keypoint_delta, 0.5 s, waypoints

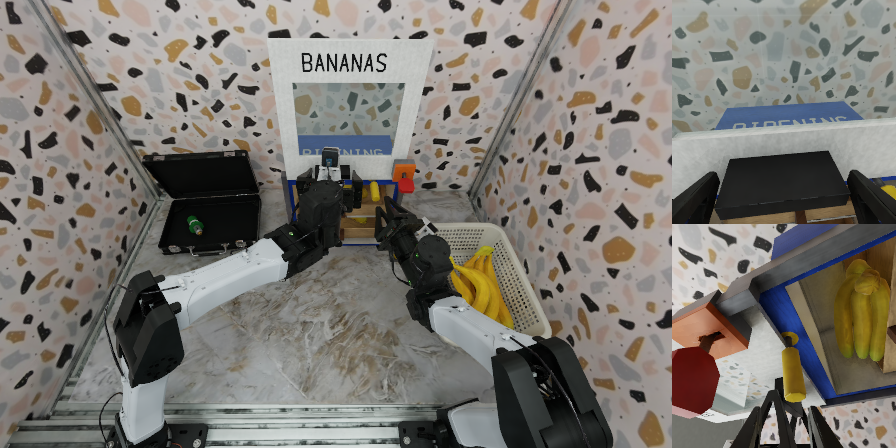R 117 509 477, -33 -13 93, -43 90 -2, 35. L -3 461 529, 8 5 100, 100 0 -8, 94. Camera 795, 1 77 64, 100 -1 0

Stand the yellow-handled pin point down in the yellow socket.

R482500526500504500504496500 L502503501446501504554499496
